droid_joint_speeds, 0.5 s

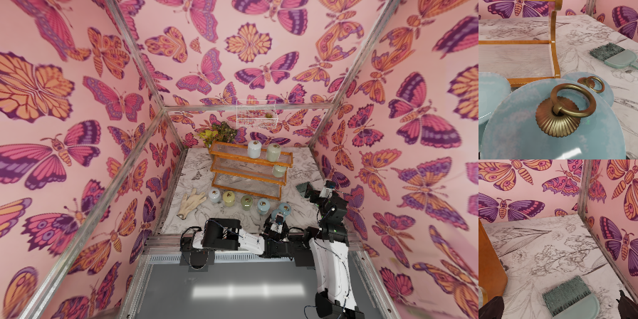R joints -14 16 25 -24 -1 0, 225 -354 226, 94 -20 -26, -21 -98 0, 94. L joints -97 117 63 6 -67 -47, 103 -137 89, 88 -37 -30, -38 -93 3, 75. Camera -114 70 893, 63 0 -77, -1 -100 -1

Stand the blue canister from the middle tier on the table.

[0.00, 0.00, 0.00, 0.00, 0.00, 0.00, 0.00, 0.00, 0.09, -0.02, 0.05, 0.02, -0.05, 0.38]
